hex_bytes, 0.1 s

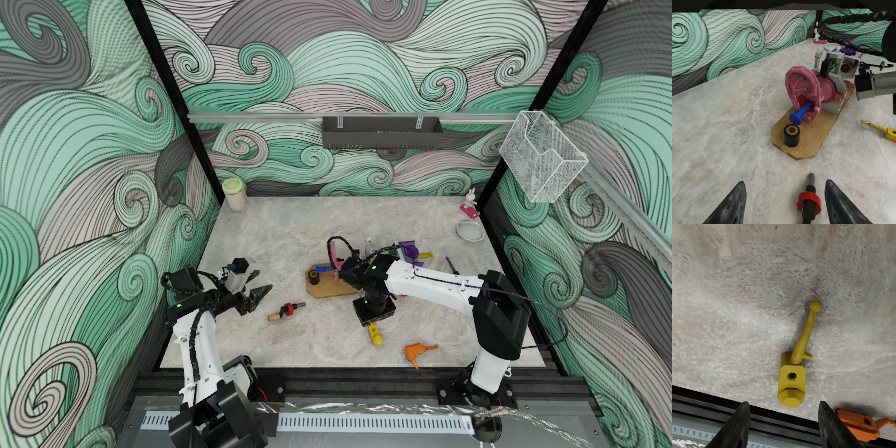R 102 788 303, 0 100 -8, 93 3 37, 48. L -202 667 365, 67 36 65, 70 -1 -72, 59. Camera 861, 0 76 65, 100 0 0

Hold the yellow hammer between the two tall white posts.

8008008008067F77FF7D48008008008008008005F8
